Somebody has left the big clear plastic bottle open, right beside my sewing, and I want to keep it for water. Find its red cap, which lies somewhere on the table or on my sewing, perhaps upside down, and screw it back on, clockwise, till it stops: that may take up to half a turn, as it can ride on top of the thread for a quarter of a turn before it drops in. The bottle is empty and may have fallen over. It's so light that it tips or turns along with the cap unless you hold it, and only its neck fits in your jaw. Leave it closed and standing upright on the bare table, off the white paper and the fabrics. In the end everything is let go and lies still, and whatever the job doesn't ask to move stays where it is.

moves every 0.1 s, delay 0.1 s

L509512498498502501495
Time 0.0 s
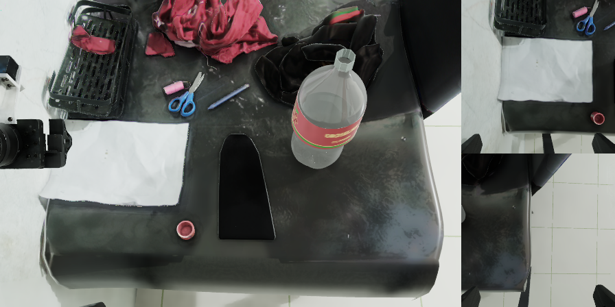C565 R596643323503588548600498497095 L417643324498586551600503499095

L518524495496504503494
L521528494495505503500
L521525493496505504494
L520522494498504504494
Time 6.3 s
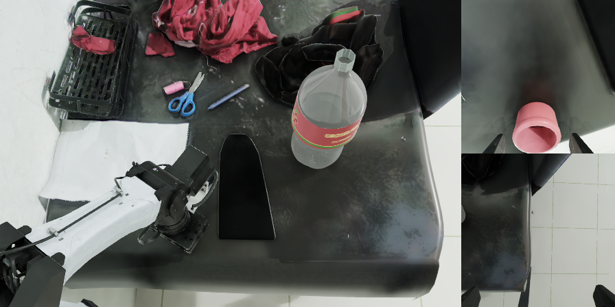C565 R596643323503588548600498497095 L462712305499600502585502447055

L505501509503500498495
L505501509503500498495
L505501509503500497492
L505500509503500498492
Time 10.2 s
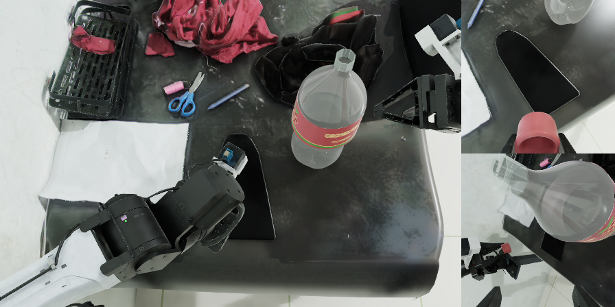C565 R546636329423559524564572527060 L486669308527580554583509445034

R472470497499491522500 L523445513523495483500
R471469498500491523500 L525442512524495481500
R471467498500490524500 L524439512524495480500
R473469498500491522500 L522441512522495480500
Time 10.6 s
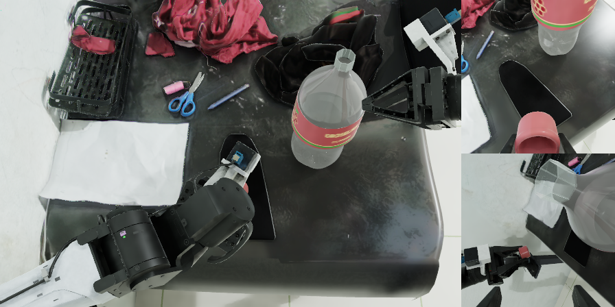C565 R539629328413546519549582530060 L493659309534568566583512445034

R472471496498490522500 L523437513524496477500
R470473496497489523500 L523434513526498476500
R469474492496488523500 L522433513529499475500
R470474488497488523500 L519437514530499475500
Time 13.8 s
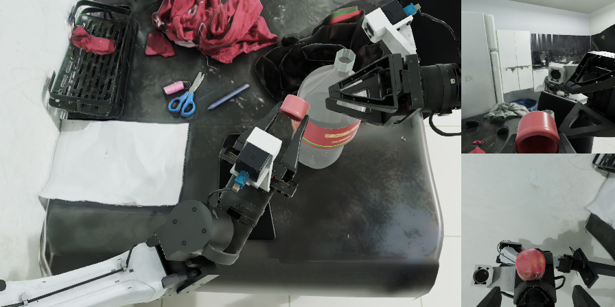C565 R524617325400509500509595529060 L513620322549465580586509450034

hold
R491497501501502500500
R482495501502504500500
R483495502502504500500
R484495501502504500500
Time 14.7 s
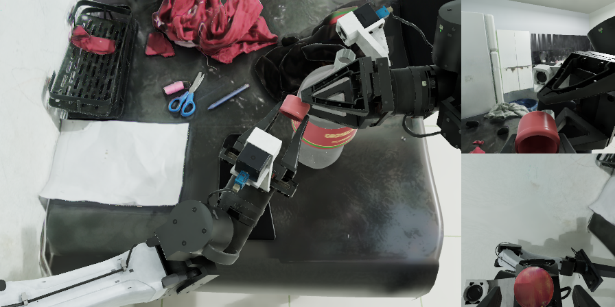C565 R515617324401511499510595529060 L513620322549465580586509450034

R495497501503503501500
R493496499502503501500
R493495498503502501500
R494496499502502501500
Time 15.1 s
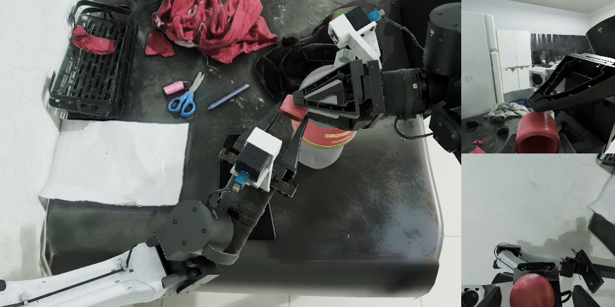C565 R513618323401511499510595529060 L513620322549465580586509450034

R495498499
R497499500
R499499501502503501500
R501497501502503501500
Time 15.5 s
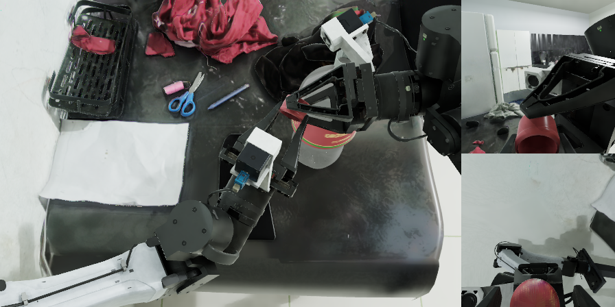C565 R511618322401511497509595529060 L513620322549465580586509450034

R501496501502503501500
R501496501502503501495
R501496501502503501495
R501496501502502501492
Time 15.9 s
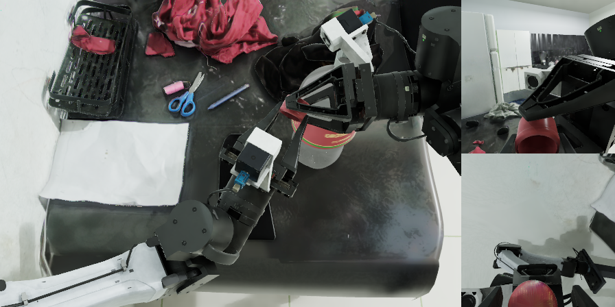C565 R511618322401511498510595528057 L513621322550465580586509450034

R502495499502501500492
R501495498502501500492
R501496498502501500492
R501498499501500500492
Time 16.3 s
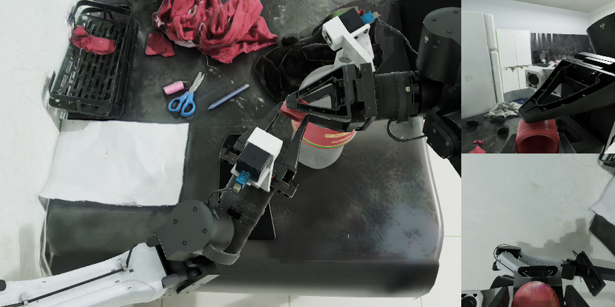C565 R511617323401510500510595529046 L513621322550465580586509450034

R500500500500500500492
R500501501500500500492
R500501501500499500492
R500501500500499500492
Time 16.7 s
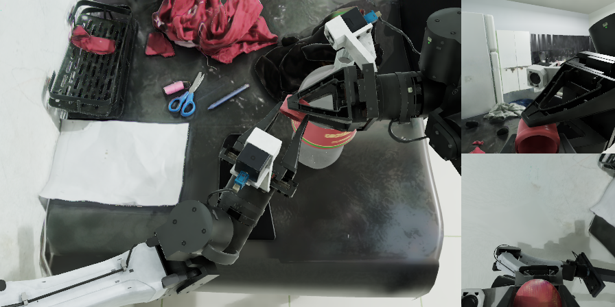C565 R511617322401510501510595530035 L513620322550465579586509450034

R500500501500499500492
R500501501500500500495
R500500501500500500495
R500501501500500500506
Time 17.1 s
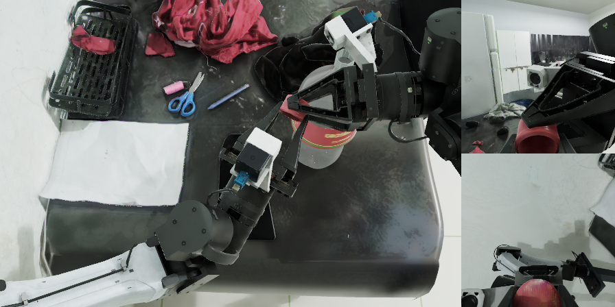C565 R511617322401510501510595530034 L513620322550465579586509450034

hold
hold
hold
R500500501500500500490 L500501500499500500521
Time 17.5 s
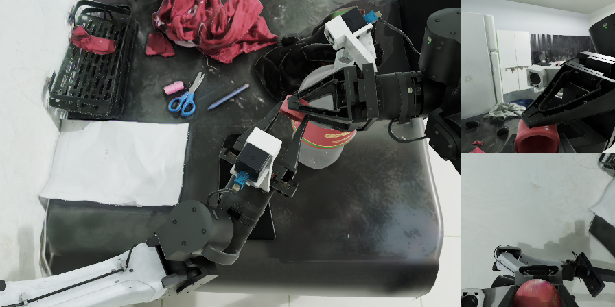C565 R511617322401510501510595530034 L513620322550465579586509450034

L500501500499500500521
L499499500500500500513
L498496500
L498495500
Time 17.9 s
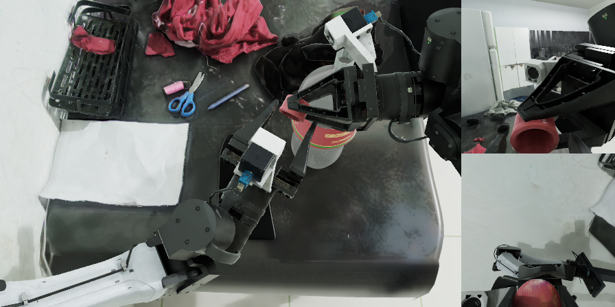C565 R511617322401510501510595530034 L514622323551467580586511450054

L498494499501500497500
L493499487501503497500
L488505476500505497500
L492507475500513498500
L501502478499520497500
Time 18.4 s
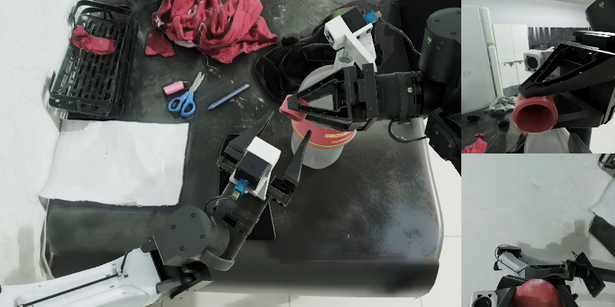C565 R511617322401510501510595530034 L511626319554469579584512447054

R511506503507500495490 L510500490498526497507
R521512505514500490490 L515507500497530500507
R531510510519501487490 L516511509496532502509
R537509512520502486490 L518513510496534503505
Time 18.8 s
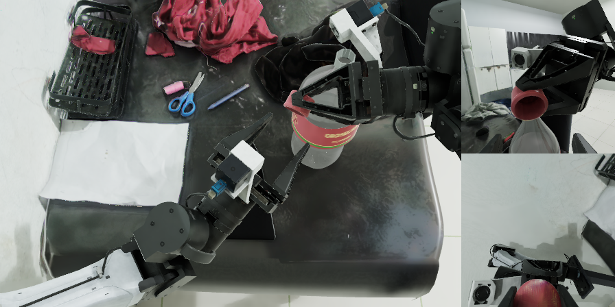C565 R514616324401514503514590541034 L512625319567468567573511433061

R537509513519502486490 L522514510495535504507
R535509512518502486490 L523511510495536503505
R534509513517503486490 L521503509496535502507
R534508514517503487490 L517500509497534501505
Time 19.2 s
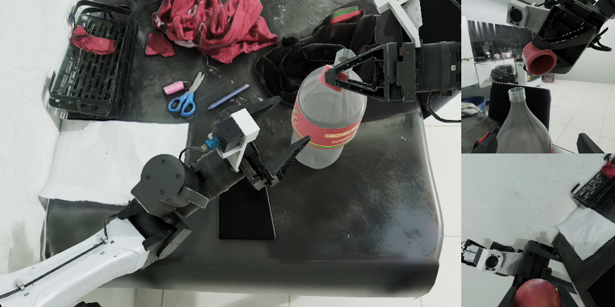C565 R526614332404524514527572564034 L516633328586477546549509413071

R535507514517504487490 L515499509497533500507
R535506515518504487490 L514499511498532500505
R534505516518504487490 L512498512498531500507
R534504516518504487490 L511498513499531500500
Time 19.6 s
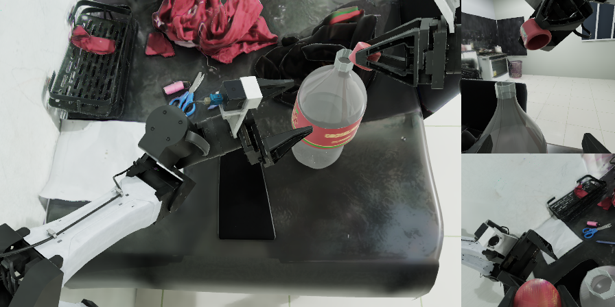C565 R535613338407529524536554576034 L519637335595481525527505404078

R531507515516503487490 L509499513498530500506
R529511514515502486490 L508502514498530501500
R519517509512499483490 L508504517497528502507
R510522505509497482490 L507504520498525502505
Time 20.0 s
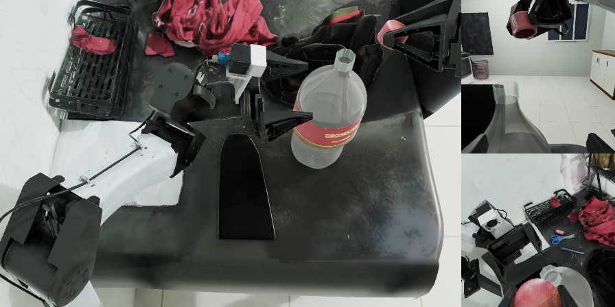C565 R545612346413534535545527585034 L524639343598483496496501400087

R505521500504497486490 L504503514498518501500
R500522496502497488490 L503505512498514501505
R496520495500496489490 L503505511499512501505
R493518495500496490490 L504504515499510501500
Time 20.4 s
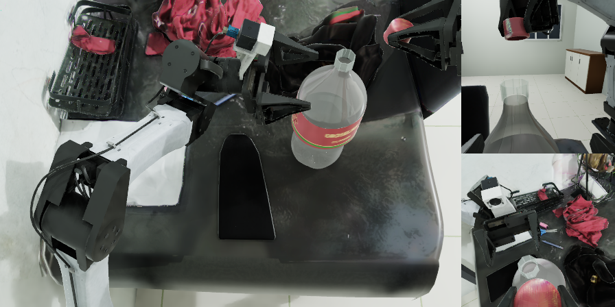C565 R547616347417541537546514588034 L525640347597483481481500402092

R492517495498496491490 L502507516498508502500
R493517495498496492490 L501507514497506502500
R493516495498496492490 L501507513498504501500
R492516495498496492490 L502507512498503501500
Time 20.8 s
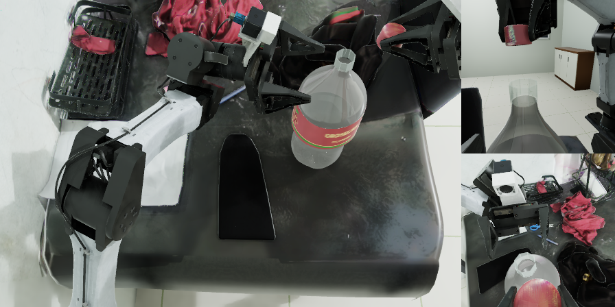C565 R545619347419546537543505590034 L527640350595484472472501404093

R492515494498497493490 L502507513498502501500
R493514494497497494490 L501507512497501501500
R494514494497497494490 L500507511497500500500
R495513494496498496490 L499507510497499500500
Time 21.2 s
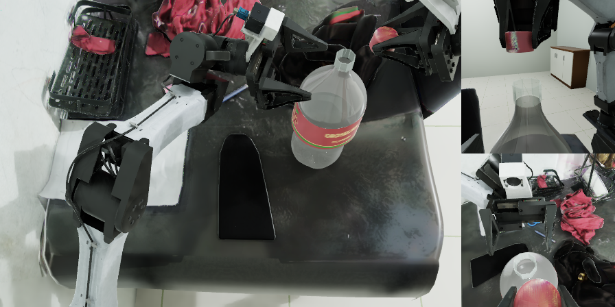C565 R543621347421550536540498591034 L528640351594485469469502405093

R496511494495499497490 L499507510497499500500
R498510494494499499490 L499506510497499500500
R498509494494500499490 L500506510497499500500
R498509494494500500490 L500506509497499501500
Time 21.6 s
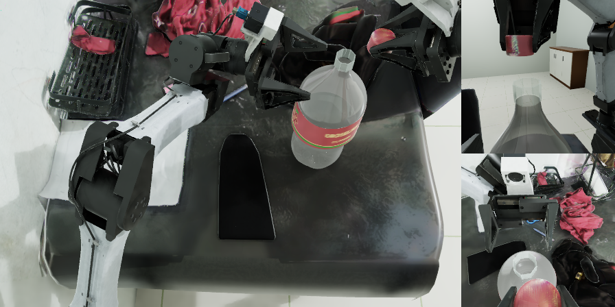C565 R542622347422552536539496592034 L527641352594484469468501405093

R498509494494500500490 L500504505
R498508494494500500490 L501500502
R498508494494500500490 L501499502
R499506496496500500490 L501499501
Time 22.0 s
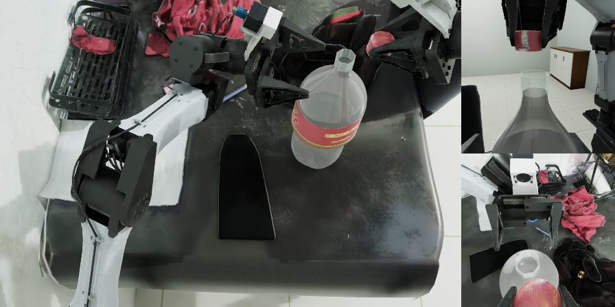C565 R542623347422553534539497592034 L527642353594485469469500405093

R500504498
hold
hold
hold
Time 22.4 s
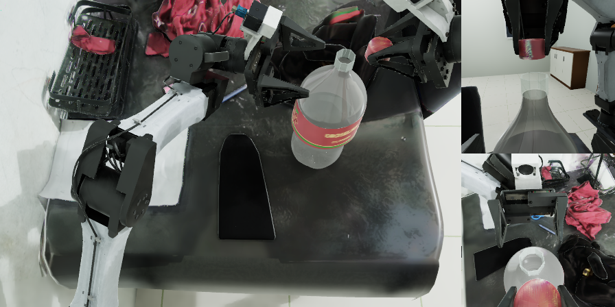C565 R542624346422554533539500592034 L527642353594484469469500405093

hold
hold
hold
hold
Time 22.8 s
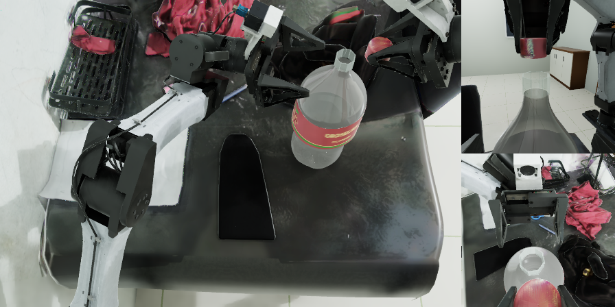C565 R542624346422554533539500592034 L527642353594485469469499405093

hold
L513502500500498500500
L522504499499497500500
L525504499498496500500
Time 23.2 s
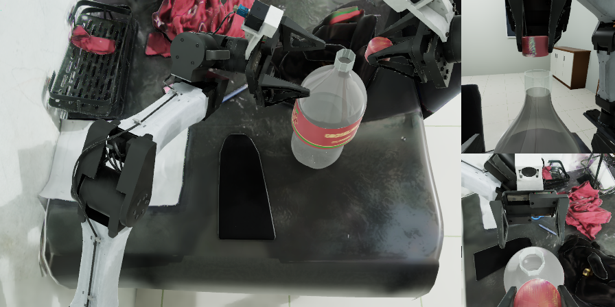C565 R542624346422554533539500592034 L528643354594485470470499405093

L527499493
L524495489501499499500
L520492489
L516489489503500498500
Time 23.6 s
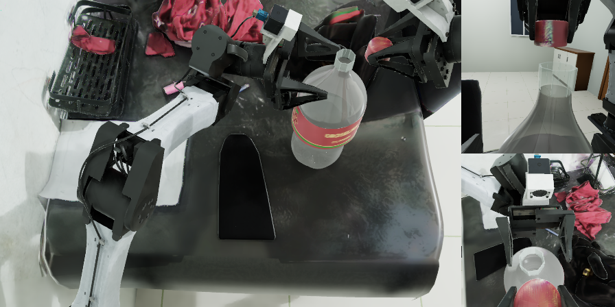C565 R542624346422554533539500592034 L535646354595485473472494404093

L510486491503500498500
L509484491504501497500
L509482490504501497500
L510481488505501497500
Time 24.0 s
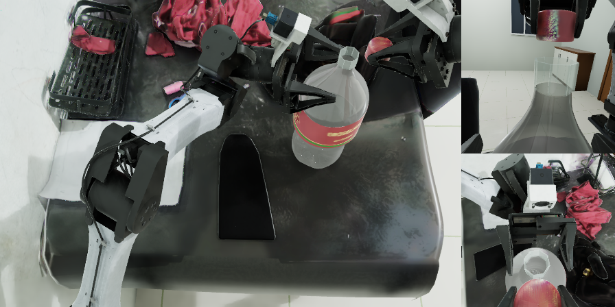C565 R542624346422554533539500592034 L538647353595486473472493404093

L511483487504502497500
L509482488504502497500
L506481489505502496500
L504482491505501496500
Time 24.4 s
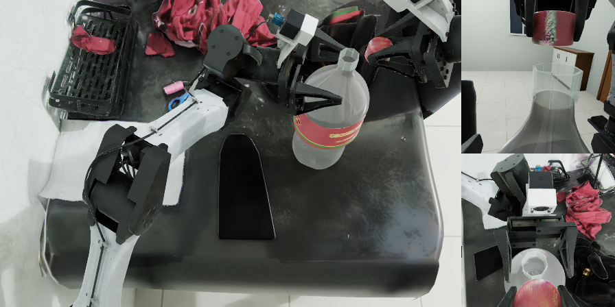C565 R542624346422554533539500592034 L540647352595486472471493404093

L504484491504501497500
L503484492504501497495
L503484491504501497495
L503484491504501497494
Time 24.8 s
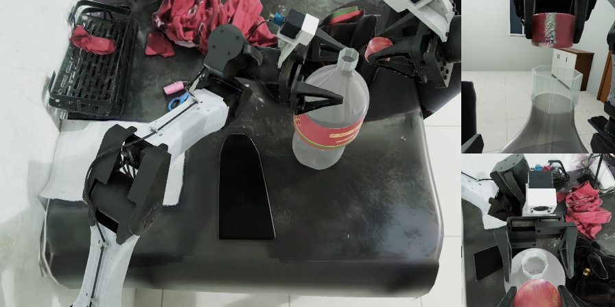C565 R542624346422554533539500592034 L540646352595485472471494404091

L503484491504501497494
L503484492504501497494
L501485494504501497494
L499486496504500497494
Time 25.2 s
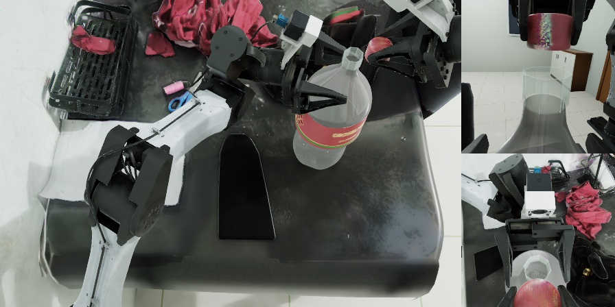C565 R542624346422554533539500592034 L541646350595485471470494405083

L497489498503500498494
L497490498503500498494
L498493498503500498494
L499496499502500499494
